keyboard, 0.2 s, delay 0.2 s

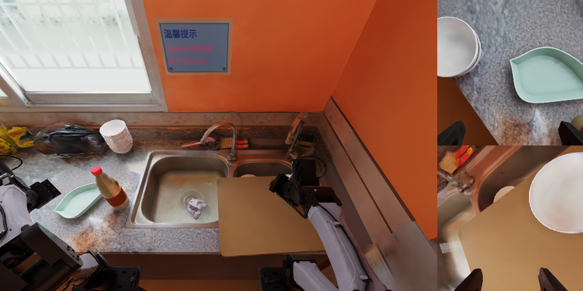R 221 646 388, -12 79 60, 81 43 -40, 54. L -607 626 314, -39 87 31, 60 -2 80, 90. Camera 818, 0 73 68, 100 0 0

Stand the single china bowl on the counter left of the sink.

R> d29 f6 w1 k2 e2 j2 x6
